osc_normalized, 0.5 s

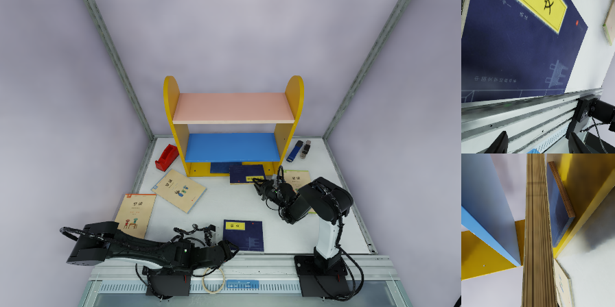R 355 -63 96, 72 67 -16, -20 -2 -98, 13. L 43 52 63, 28 -69 -67, 25 -62 74, 49. Camera -126 65 894, 64 -1 -77, 0 -100 1

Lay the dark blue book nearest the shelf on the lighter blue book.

[0.238, 0.291, -0.062, -0.008, 0.007, 0.009, 1.00, -0.004, -0.004, 0.002, -0.004, 0.000, 0.000, -0.08]
